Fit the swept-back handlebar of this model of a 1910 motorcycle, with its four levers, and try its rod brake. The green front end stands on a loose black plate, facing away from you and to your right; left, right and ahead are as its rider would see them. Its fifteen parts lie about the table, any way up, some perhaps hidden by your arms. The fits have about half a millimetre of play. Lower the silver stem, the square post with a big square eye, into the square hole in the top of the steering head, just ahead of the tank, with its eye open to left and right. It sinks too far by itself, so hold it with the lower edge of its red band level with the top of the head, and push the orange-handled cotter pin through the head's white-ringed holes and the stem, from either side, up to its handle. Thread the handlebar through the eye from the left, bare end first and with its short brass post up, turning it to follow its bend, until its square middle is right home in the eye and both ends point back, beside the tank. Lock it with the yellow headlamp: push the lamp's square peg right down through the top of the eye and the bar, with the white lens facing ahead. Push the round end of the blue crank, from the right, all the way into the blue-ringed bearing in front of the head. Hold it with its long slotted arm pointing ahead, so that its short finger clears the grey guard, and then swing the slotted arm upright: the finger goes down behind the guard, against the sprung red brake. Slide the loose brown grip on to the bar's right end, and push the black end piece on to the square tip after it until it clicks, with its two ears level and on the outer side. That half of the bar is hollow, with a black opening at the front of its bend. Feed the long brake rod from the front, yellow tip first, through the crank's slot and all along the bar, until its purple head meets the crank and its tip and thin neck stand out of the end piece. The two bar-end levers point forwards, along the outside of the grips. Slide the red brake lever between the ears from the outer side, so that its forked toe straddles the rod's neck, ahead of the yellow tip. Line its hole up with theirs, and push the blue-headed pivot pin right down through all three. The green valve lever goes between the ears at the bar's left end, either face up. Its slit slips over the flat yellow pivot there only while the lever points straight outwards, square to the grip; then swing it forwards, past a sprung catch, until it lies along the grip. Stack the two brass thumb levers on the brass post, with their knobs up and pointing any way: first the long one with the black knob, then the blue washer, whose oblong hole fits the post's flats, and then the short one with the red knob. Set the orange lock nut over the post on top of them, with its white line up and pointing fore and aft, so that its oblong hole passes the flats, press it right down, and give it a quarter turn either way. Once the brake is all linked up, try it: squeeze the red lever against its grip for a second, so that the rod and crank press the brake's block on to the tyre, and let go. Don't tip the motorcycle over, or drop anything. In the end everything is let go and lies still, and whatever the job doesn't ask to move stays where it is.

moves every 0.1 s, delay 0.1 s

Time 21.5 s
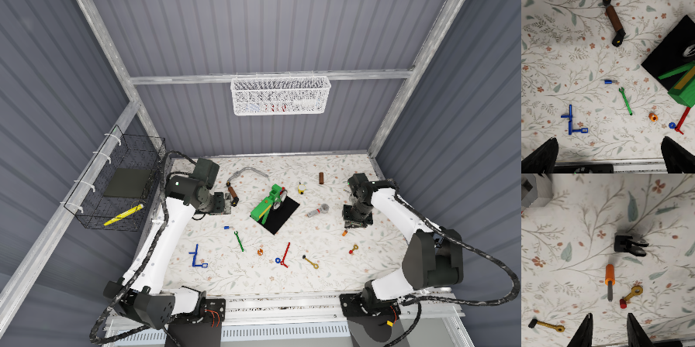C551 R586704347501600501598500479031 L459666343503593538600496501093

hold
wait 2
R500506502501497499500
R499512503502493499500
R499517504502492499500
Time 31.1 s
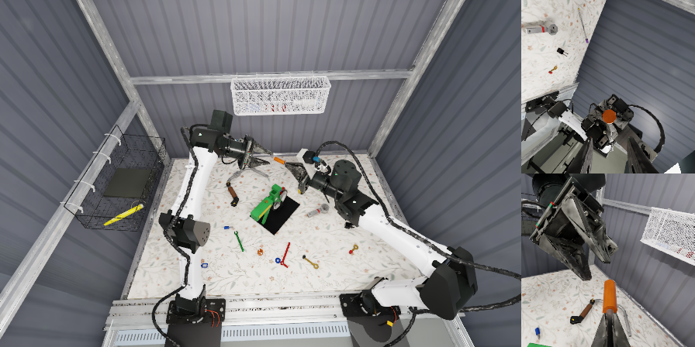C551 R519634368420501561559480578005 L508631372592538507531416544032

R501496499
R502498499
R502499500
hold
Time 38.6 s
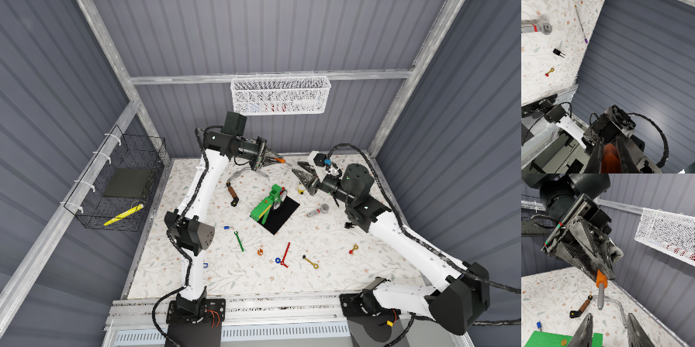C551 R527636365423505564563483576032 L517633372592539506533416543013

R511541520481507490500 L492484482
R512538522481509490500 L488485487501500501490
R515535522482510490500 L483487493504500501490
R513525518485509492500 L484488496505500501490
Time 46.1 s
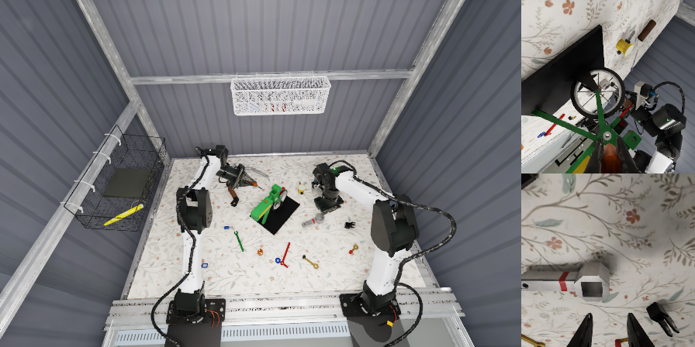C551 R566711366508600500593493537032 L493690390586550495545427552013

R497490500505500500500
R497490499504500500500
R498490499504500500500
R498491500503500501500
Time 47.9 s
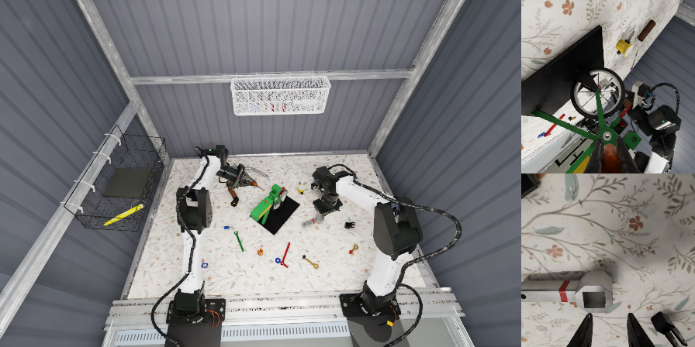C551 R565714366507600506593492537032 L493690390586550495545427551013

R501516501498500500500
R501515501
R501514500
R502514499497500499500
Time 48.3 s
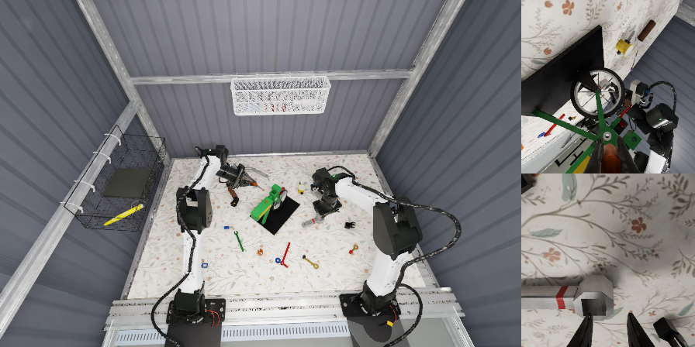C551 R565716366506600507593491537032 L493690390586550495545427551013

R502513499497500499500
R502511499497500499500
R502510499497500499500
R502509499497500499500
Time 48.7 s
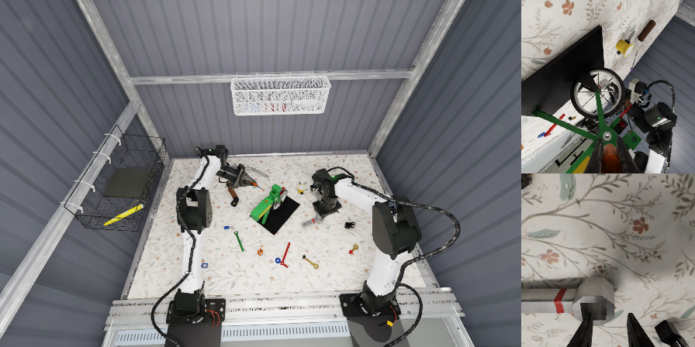C551 R565717366507600507593491537032 L493690390586550495545427551013

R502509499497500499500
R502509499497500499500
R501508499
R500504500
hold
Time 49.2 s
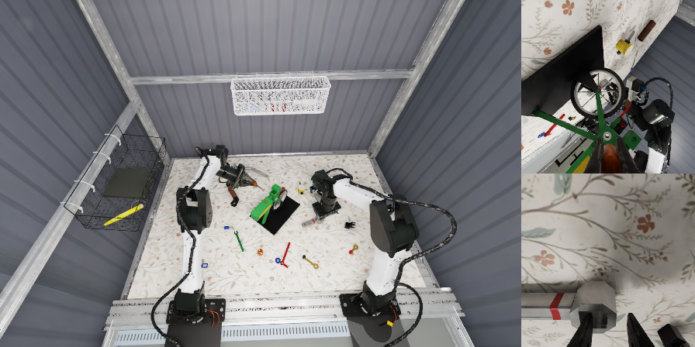C551 R565719366507600504593492537032 L493690390586550495545427551013

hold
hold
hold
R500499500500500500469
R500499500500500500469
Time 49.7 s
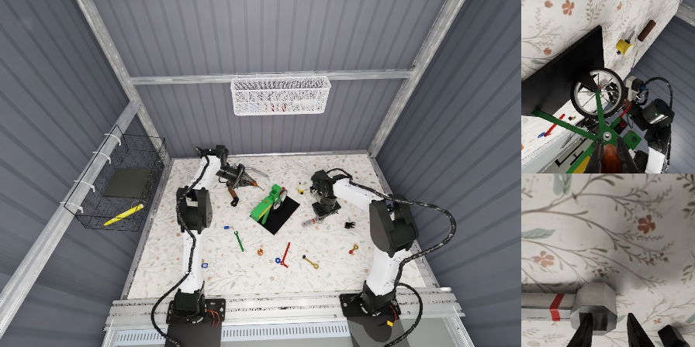C551 R565720366507600504593492537014 L493690390586550495545427552013

R500499500500500500487
R500499500500500501494
R500499500500500501494
R500499500500500501494
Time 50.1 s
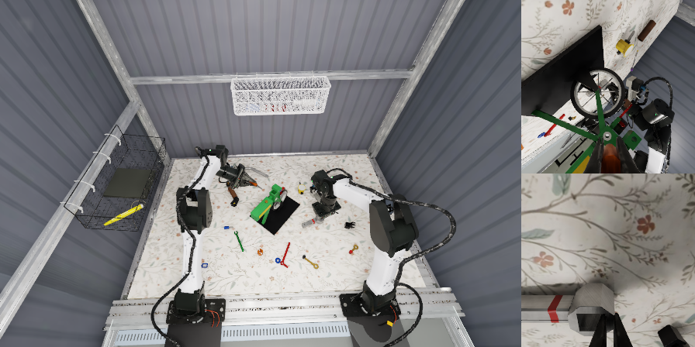C551 R565720366508600504593491537008 L493690390586550495545427552013

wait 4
R500490499499498500494 L505500497
R500481499 L511500494500499500490
R498471503503494502494 L514501489
R496463509508492505494 L513495485
R496458512512488507494 L508483491504499500490
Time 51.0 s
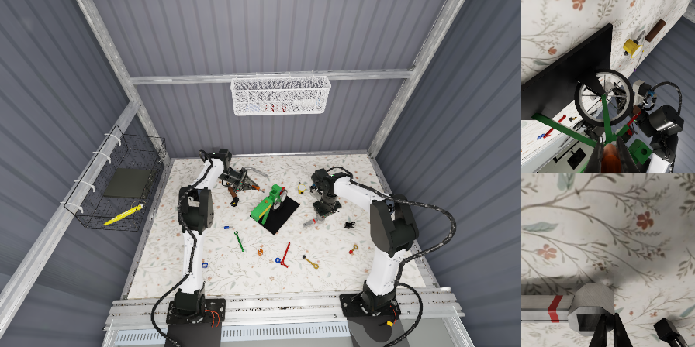C551 R566716365508600503591492541008 L497696387586551492546431556013

R495453514516486509494 L502478498506499500490
R495449515520484509494 L499480501506499500490
R494448515522483510494 L498485500504499500490
R495449513523482509494 L498486500504499500490
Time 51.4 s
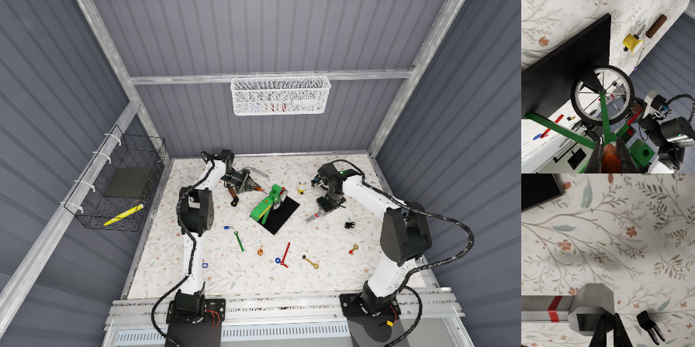C551 R566703368499598518585491552008 L499694387586550493546430554013

R495451511523481508494 L497486499504499500490
R495452510524481506494 L498487498503500500490
R495451510525481505494 L498491498
R495450510527481504494 L499497499
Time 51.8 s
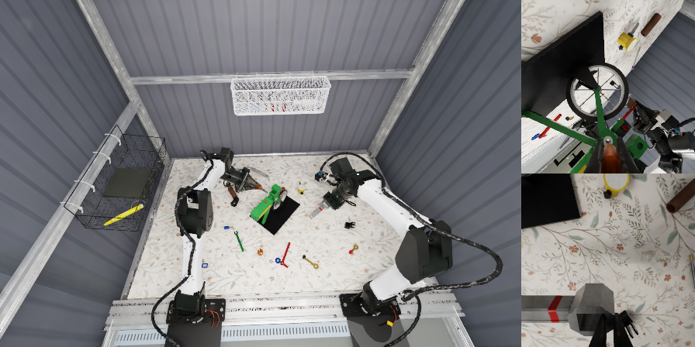C551 R567690368490593535576485563008 L499690386586550495545427552013

R495448510528481504494
R494448510529481503494 L499502499
R492448511530482502494
R487450514530482501494
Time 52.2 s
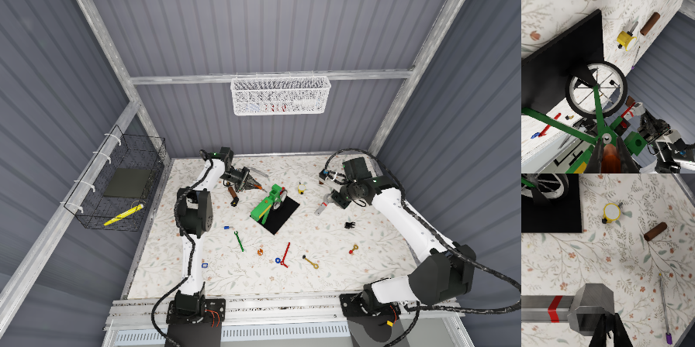C551 R567678367482584552565471570008 L498690386586551495545428552013

R482452517530481500494
R475455522530481499494
R469457523530480499494
R464458524530479499494
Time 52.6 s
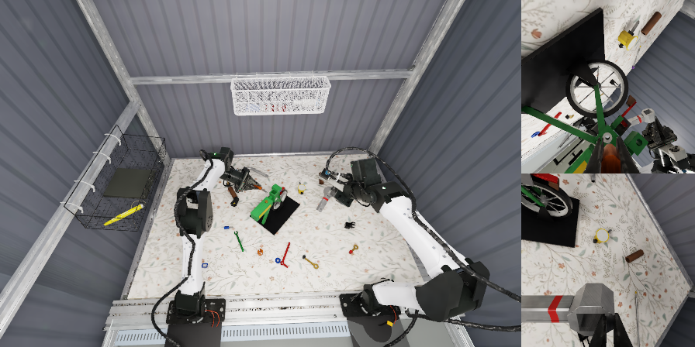C551 R565671370475573563551455573008 L498690386586551494546428553013

R458457523530478499494
R456456522531478500494 L500502501
R454456521532479500494 L500502501
R454457519531480500494 L500502501
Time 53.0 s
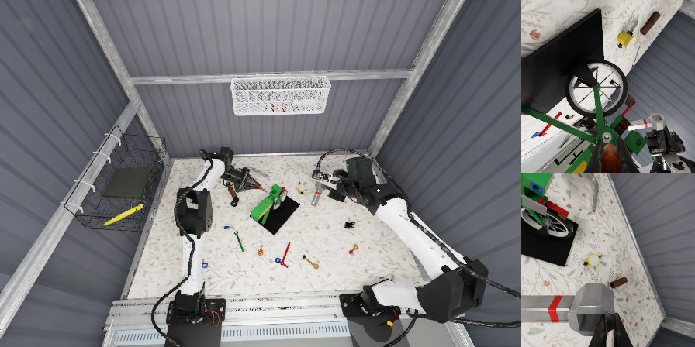C551 R555666373464561570534438571008 L498690386586551495546428552013

R454456518531480500494 L500502501
R454454516532480500494 L500503501
R454454513533481501494 L500503500
R454453508533481501494 L500503500
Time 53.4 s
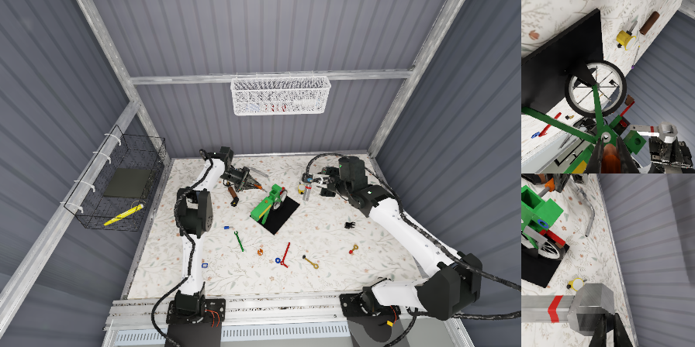C551 R544661376453549573517424562008 L498690386586551495546428552013

R454450505534482502494 L500503500
R454447502535483502494 L500503500
R455446500535483503494 L500503500
R456446496535484503494 L500503500
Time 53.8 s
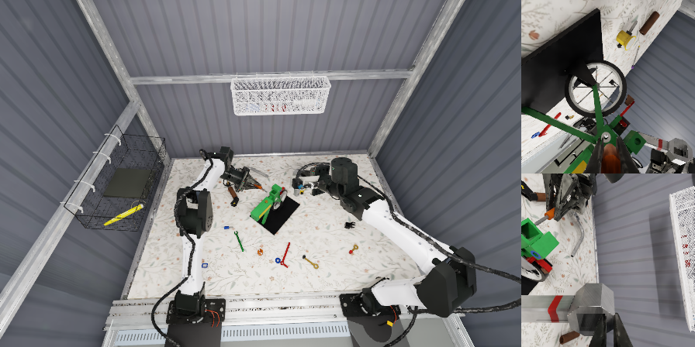C551 R532656376442535573504411546008 L498690386586551495546428552013

R458445494535484504494 L500502500
R461448490534485504494 L500502500
R463449488534486505494 L500502500
R467451486532488507494 L500502500
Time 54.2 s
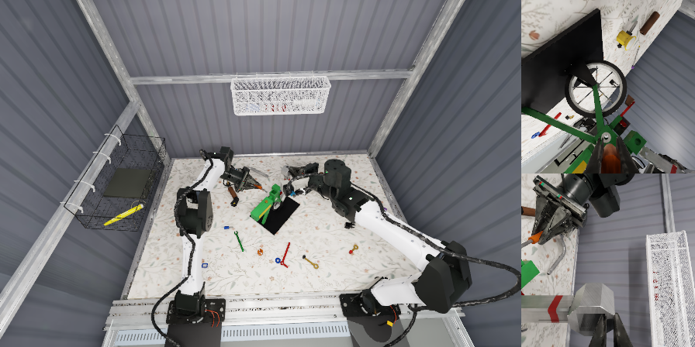C551 R521651374432521570496403525008 L498690386586551495546428552013

R470451485530489508494
R477464487525492509494
R483477488521494509494
R489481491516496509494
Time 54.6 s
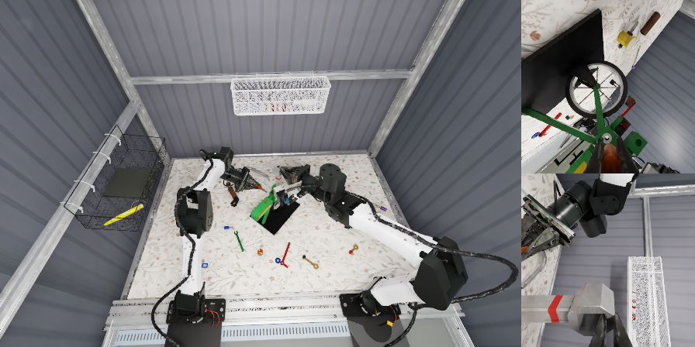C551 R515649372426511566494401509008 L498690386586551495546428552013

R492483493513497508494
R494479495512497509494
R495475494512498510494
R495478494511498510494
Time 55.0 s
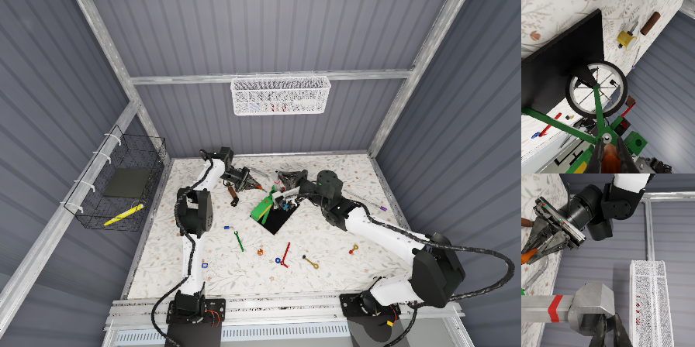C551 R514655371425510566493401507008 L498690386586551495546428552013

R495479495511498509494
R495477495511498509494
R495477495510498509494
R495478495510498508494
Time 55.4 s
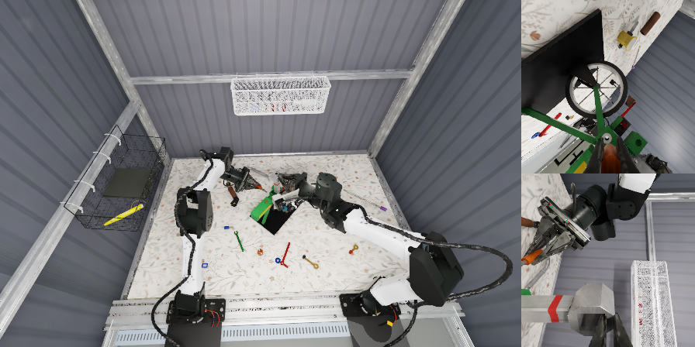C551 R514657371425509566494400506008 L498690386586551495546428552013

R495481495509498508494
R495484495508498507494
R495485495507498507494
R495485495506498506494
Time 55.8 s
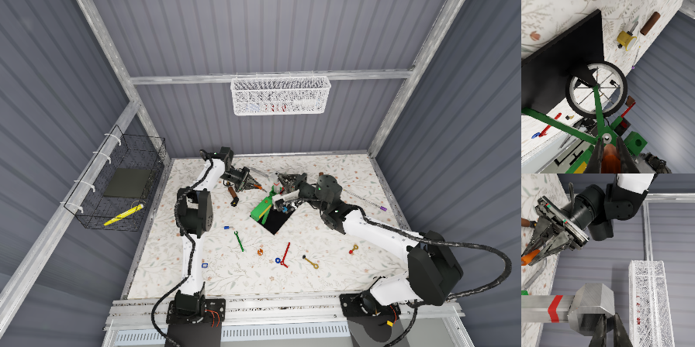C551 R514657371425506566495400504008 L498690386586551495546428552013

R495485495506498506494
R495485495506498506494
R495485495506498506494
R495485495506498506494
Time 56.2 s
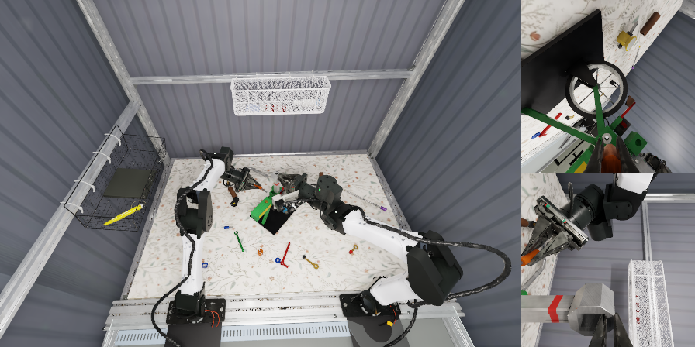C551 R514657371425505566496400503008 L498690386586551495546428552013

R495485495505498505494
R496485496504498505494
R498484498504499505494
R500484499504500505494
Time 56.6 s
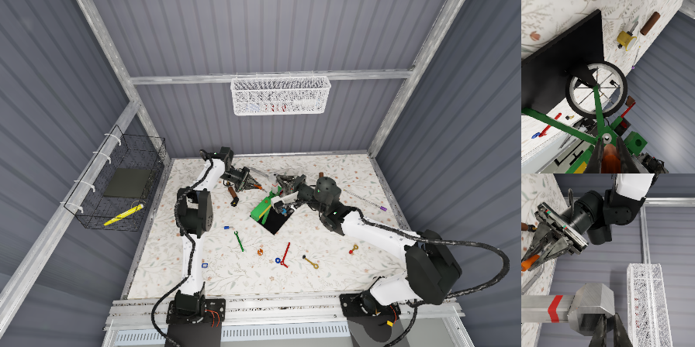C551 R513656370424503565497400502008 L498690386586551495546428552013

R501487500503500503494
R501492500
R501495500
R501496500
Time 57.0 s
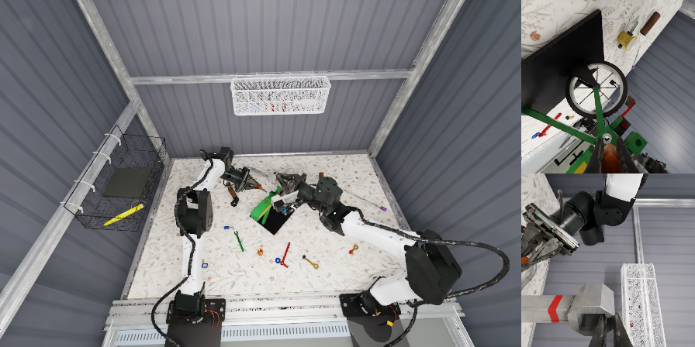C551 R512654370423500564500400499008 L498690386586551495546428552013

R501496500
R501496500
R501496500
R501496500
R501496500
R501496500
R501496500
R501497500
R501497500
R501497500
R500498500
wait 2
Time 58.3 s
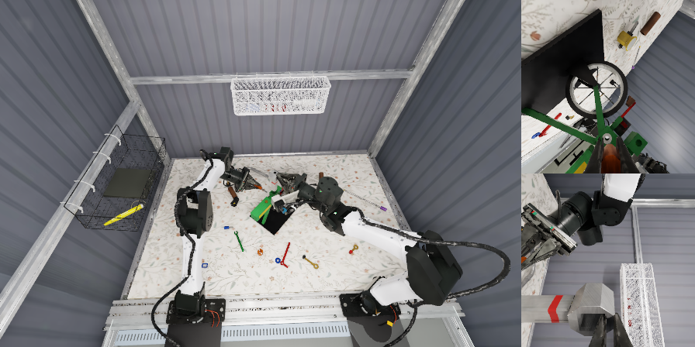C551 R513653370423500564500400499008 L498690386586551495546428552013

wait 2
R500502500
R500503501
R500504501500501500494
R500505501
R500507501
R501508501
R501510501
R501512501
R501514501
R501517501
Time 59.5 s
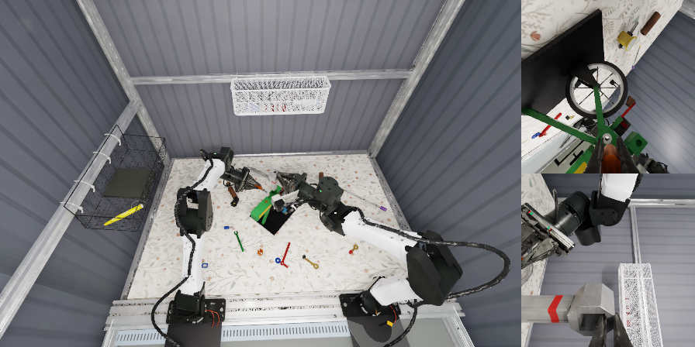C551 R513652370424498564501400498008 L498690386586551495546428552013

R501520501
R501522502
R500524502497501499494
R500525502497501499494
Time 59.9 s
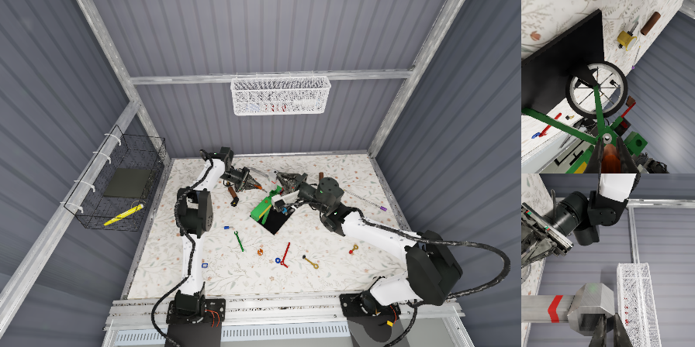C551 R513653370424497564502400497008 L498690386586551495546428552013

R500525502497501498494
R500525502496501498494
R500522502497501498494
R500522502497501498494
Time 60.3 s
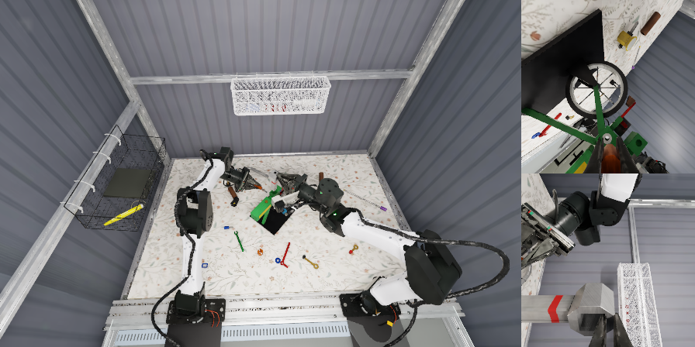C551 R513653370424497564502400497008 L498690386586551495546428552013

R500522502497501498494
R500522502497501498494
R500519502497501498494
R500511502
R500502501
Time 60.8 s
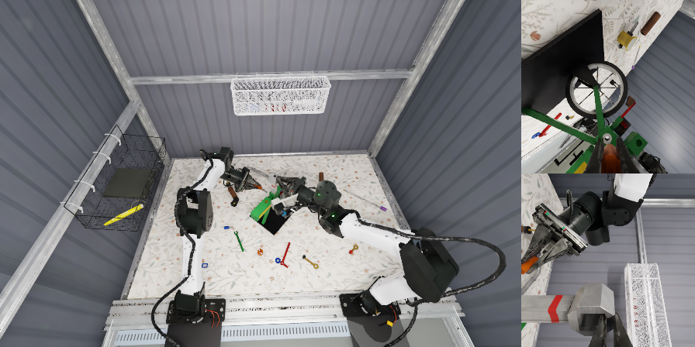C551 R513659370424500565500400500008 L498690386586551495546428552013

hold
hold
hold
R501501500500500500516 L501500500
R500502500500500500516 L501501500
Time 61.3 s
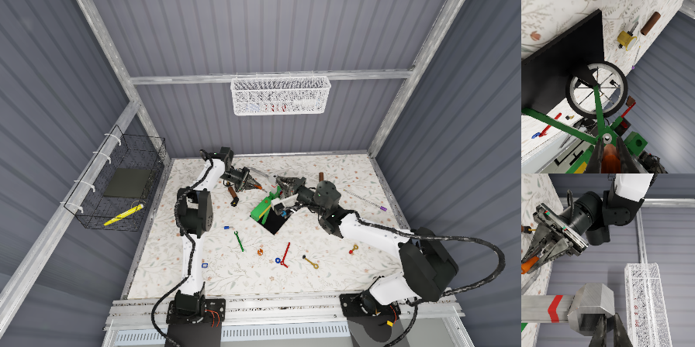C551 R513659370424500565500400499010 L498690386586551495546428552013

R502503500500501501513 L502501500
R503505501 L503502499
R503507500 L503501499
R503508500 L504501498501499500490
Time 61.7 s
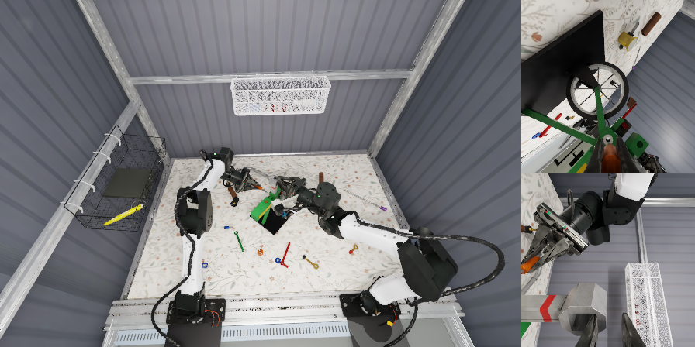C551 R513660370424499565500400499022 L498691386586551494546428553013

R502509500 L504499499
R501509501 L504496498
R501510501 L504489500504500499490
R501510501 L505487499504501499490
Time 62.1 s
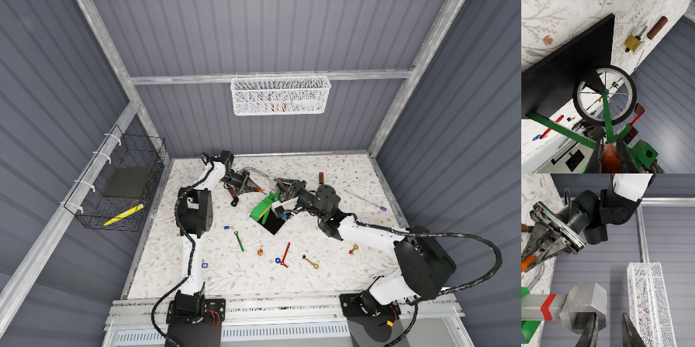C551 R513664370424499565500400499022 L498695386586551494545430555013

R501507501 L505486498504501499490
R501506501 L504486498504501499490
R501506501 L504486498504501499490
R501505500 L504485498504501499490
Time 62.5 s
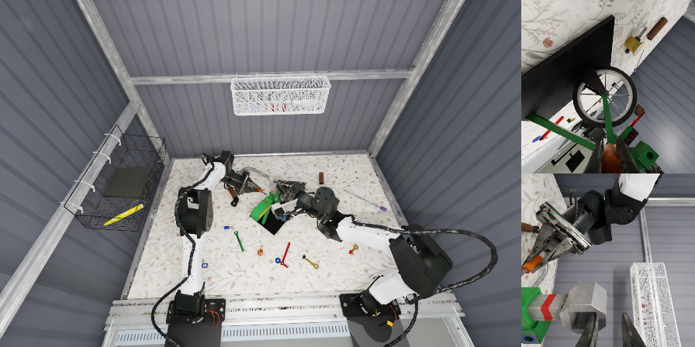C551 R513666370424499565501400499022 L499695386586551495545430555013

R500504500 L504485498504501499490
R500504500 L504485498504501499490
R501504500 L503487498503500499490
R501505501 L501491499
